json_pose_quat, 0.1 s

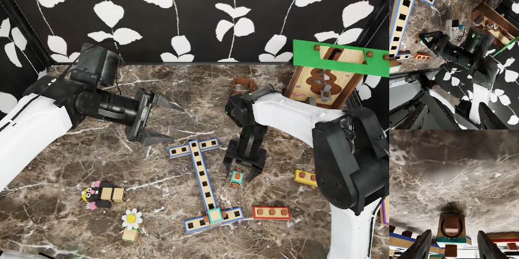R 273 -116 32, -36 13 -92, -33 -95 -1, 57. L 303 58 252, 5 -86 -51, 69 -34 64, 64. Camera 1 5 712, 53 1 -85, 0 -100 -1
{"right": {"position": [0.273, -0.116, 0.032], "rotation": [0.035, -0.967, 0.162, 0.192], "gripper": 0.057}, "left": {"position": [0.303, 0.058, 0.252], "rotation": [0.468, 0.802, 0.333, -0.165], "gripper": 0.064}}

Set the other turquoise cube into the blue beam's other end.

{"right": {"position": [0.271, -0.111, 0.029], "rotation": [0.033, -0.968, 0.156, 0.194]}, "left": {"rotation": [0.467, 0.802, 0.332, -0.165], "gripper": 0.065}}
